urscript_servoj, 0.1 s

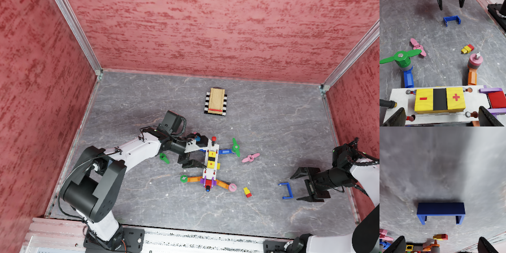R joints -23 93 54 -66 -21 56, 212 -331 54, -8 41 -91, -99 -16 1, 72. L joints -25 105 60 -15 58 54, 289 13 101, -12 -87 -47, -99 12 3, 75. Camera 25 54 827, 47 3 -88, 8 -100 1
servoj([-0.3979, 1.6295, 0.9482, -1.1439, -0.3620, 0.9707]) # right
rq_move(65) # right
servoj([-0.4353, 1.8387, 1.0527, -0.2699, 1.0118, 0.9485]) # left
rq_move(55) # left

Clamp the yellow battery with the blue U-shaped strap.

rq_move(62) # right
servoj([-0.4318, 1.8328, 1.0615, -0.2560, 1.0445, 0.9574]) # left
rq_move(56) # left
